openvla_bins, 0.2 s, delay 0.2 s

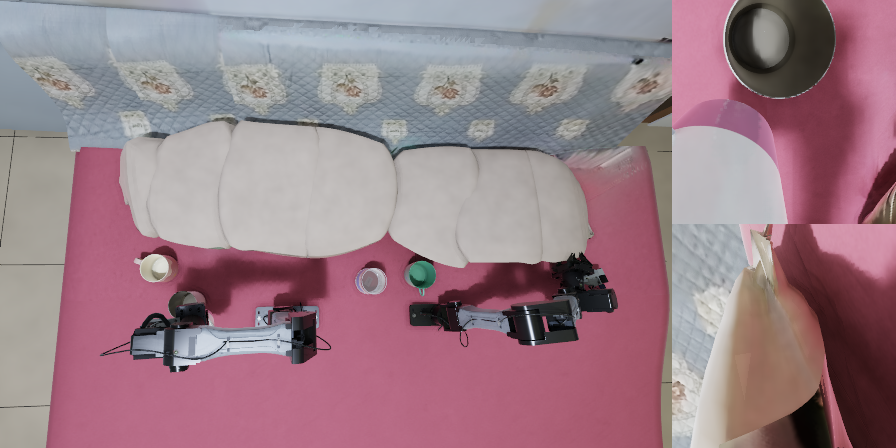R 743 82 1167, 22 -86 46, -20 42 88, 40. L -357 235 948, -22 -7 97, -8 -99 -8, 6. Camera 1220, 9 -15 -98

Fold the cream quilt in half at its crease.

128 128 128 128 128 128 0 126 138 139 122 131 130 0
